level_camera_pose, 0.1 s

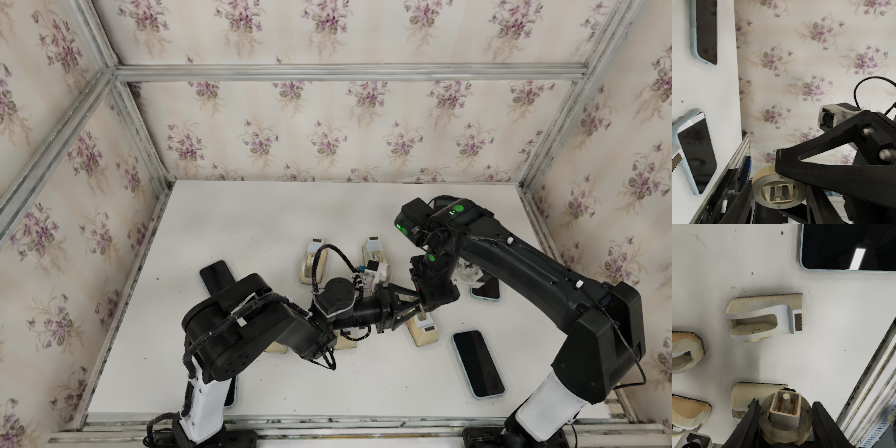R 191 703 381, 0 100 -1, 19 -1 -98, 37. L 177 713 380, 98 2 18, 2 -100 2, 37. Camera 870, 1 77 64, 100 -1 0
R548676345500600499519499402037 L544678345598502518502400502037

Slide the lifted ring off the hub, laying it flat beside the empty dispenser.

R548676345500600499519499402032 L544678345598502518502400502026
